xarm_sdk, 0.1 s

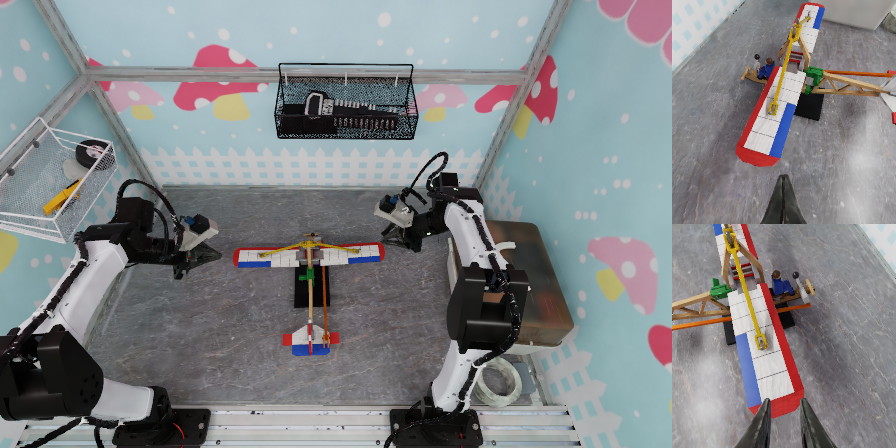R 392 -207 196, 18 72 -67, 97 -24 0, 22. L 317 200 220, 29 -76 -59, -93 -36 0, 0. Camera -117 -75 883, 63 -1 -78, 0 -100 1
right.set_servo_cartesian([392.0, -206.6, 196.5, -179.9, -47.9, 75.9])
right.set_gripper_position(188)
left.set_servo_cartesian([317.2, 200.3, 219.5, 179.9, -54.1, -68.8])
left.set_gripper_position(0)

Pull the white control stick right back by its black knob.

right.set_servo_cartesian([364.3, -212.9, 212.7, -179.2, -51.5, 76.2])
right.set_gripper_position(194)
left.set_servo_cartesian([317.1, 200.2, 219.6, 179.8, -54.1, -68.8])
